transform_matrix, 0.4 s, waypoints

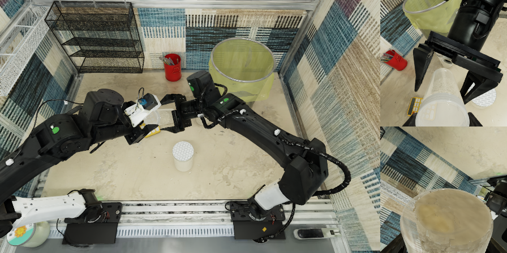R 256 42 272, 8 88 -47, -83 -21 -52, 78. L 214 70 323, 58 -55 -60, -80 -52 -30, 55. Camera -129 -45 842, 52 -1 -85, -1 -100 1
right matrix: 0.551 -0.831 0.077 0.256 -0.433 -0.206 0.878 0.042 -0.714 -0.517 -0.473 0.272; gripper: 0.078
left matrix: 0.147 -0.802 0.578 0.214 -0.652 -0.519 -0.553 0.070 0.744 -0.295 -0.599 0.323; gripper: 0.055

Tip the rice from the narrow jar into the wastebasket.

right matrix: 0.541 -0.836 0.090 0.259 -0.452 -0.199 0.869 0.041 -0.709 -0.511 -0.486 0.263
left matrix: 0.147 -0.802 0.579 0.214 -0.651 -0.519 -0.554 0.070 0.745 -0.296 -0.598 0.323; gripper: 0.015
